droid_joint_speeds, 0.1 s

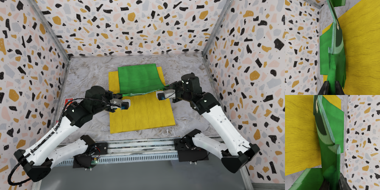R joints 27 53 60 -44 -8 -76, 245 -149 277, 64 49 -59, 65 6 76, 12. L joints -44 50 55 -37 1 63, 210 98 276, 60 -61 -52, -66 0 -75, 11. Camera -172 8 960, 49 -3 -87, -6 -100 1

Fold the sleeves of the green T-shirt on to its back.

[0.17, -0.49, -0.58, 0.06, 0.16, 0.13, 1.00, -0.56, -0.22, -0.46, 0.19, -0.44, -0.30, 1.00]
